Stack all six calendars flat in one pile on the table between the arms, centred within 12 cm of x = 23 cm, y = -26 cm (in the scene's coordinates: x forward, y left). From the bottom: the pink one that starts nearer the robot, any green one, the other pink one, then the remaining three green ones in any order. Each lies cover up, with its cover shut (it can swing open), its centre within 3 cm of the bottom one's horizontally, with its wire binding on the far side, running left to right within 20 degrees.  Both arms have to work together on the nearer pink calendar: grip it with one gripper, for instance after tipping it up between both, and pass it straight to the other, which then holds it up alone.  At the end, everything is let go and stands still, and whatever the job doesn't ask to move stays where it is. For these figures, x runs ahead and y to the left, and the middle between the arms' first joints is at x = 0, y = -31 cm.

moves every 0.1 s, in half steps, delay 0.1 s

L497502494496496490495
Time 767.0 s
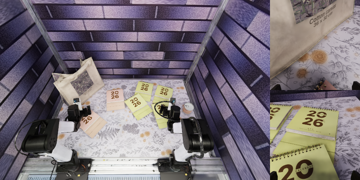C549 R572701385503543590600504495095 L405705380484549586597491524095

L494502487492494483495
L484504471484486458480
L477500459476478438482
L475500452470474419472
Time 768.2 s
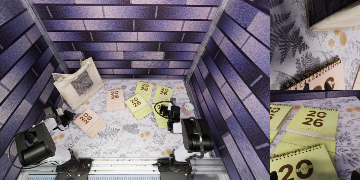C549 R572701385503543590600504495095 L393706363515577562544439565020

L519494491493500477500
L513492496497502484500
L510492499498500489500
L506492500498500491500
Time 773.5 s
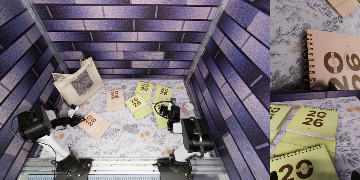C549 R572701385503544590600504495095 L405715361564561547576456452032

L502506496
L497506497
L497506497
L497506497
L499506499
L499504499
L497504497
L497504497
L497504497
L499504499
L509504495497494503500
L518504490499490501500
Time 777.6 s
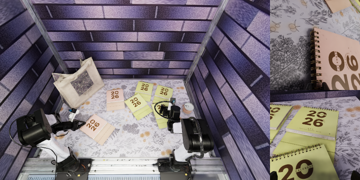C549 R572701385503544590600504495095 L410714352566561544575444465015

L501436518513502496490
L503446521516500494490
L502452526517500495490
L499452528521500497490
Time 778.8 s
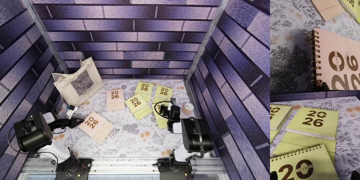C549 R572701385503544590600504495095 L410705353566560546575445463015

hold
hold
hold
hold
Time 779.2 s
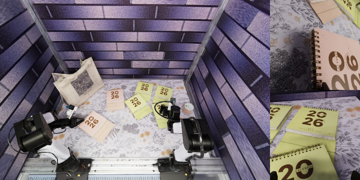C549 R572701385503544590600504495095 L411705354567558546574445462015

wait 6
R483498496496492501500 L513498499500508500490
R466496493493482504500 L528494499501518501490
R429488484484460506491 L568486498500540500490
R392476479480442510491 L598480495500556500490
R364472475475426512488 L621476490497568500490
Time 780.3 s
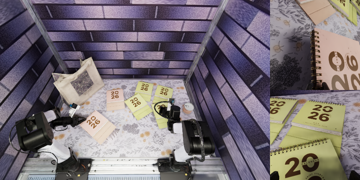C549 R567701383494549587600506503089 L417702355572558539569447451015

R350480466470418514492 L627474482496572498490
R348494454464414514489 L624474479493574498490
R347498444461412514493 L623476478492574500490
R347494442461410514489 L609480477492566500490
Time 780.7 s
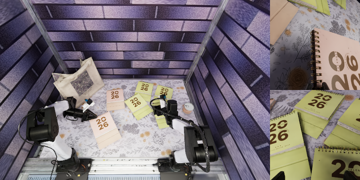C549 R547696382460556573591515538074 L438697357582557508543449425015

R349496437460410515492 L596482472491560502490
R352498435458410514489 L564490472490544504490
R355496429457412515493 L538498474488532505490
R358492426458412516489 L511506476487516506490
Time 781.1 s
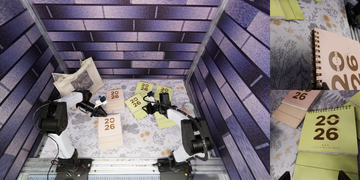C549 R524694378432562539566529569061 L454692358581556483516450415015

R362488422458412516493 L497512479487508506490
R367486421458412516489 L491514481488504508490
R371480420457412518493 L492514485491504508490
R385480418458420516491 L492516488491502508490
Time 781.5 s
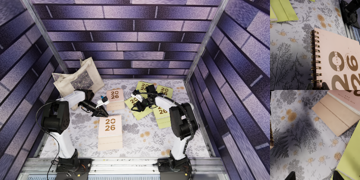C549 R500692375421562497531544585047 L456691357580555478512449415015

R401478417457426515494 L491516490491502508490
R434480422463444512495 L492514491493502507490
R459480434466460510500 L493510493494502505490
R490484441470476506500 L496504496
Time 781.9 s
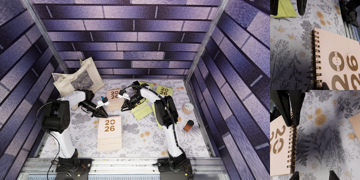C549 R482692370426555463498554584039 L455693355579556476513447416015

R499482457477486505500
R502486466481492503500
R498488474484496503500
R495490480487496504500
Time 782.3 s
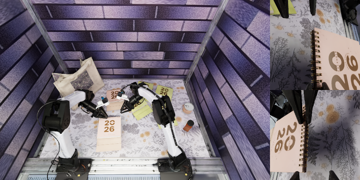C549 R482691366428553455493559581039 L455693355578557475513446417015

R495490483488498505500
R497492484490498504500
R498496489491498502500
R499500493
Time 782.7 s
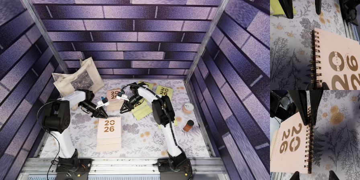C549 R481689364428550452491561578039 L455693355578557475513446417015

R500502497
hold
hold
hold
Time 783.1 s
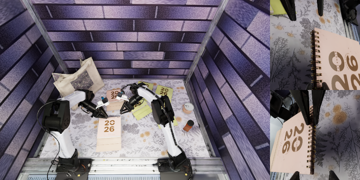C549 R481690363428548451490564577039 L455693355578557475513446417015

R491506490500502500500
R481512479
R472518469499504499500
R466508469500506500500
R467492481506506503493
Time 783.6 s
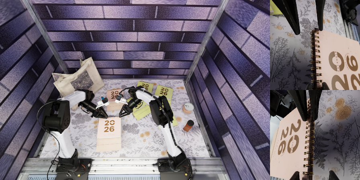C549 R479696359429548448491567574039 L455693355578557475513446417015

R471482494510508505493
R480482505510506505488
R490484507508506503492 L501496501
R495484510508504503500 L504496502
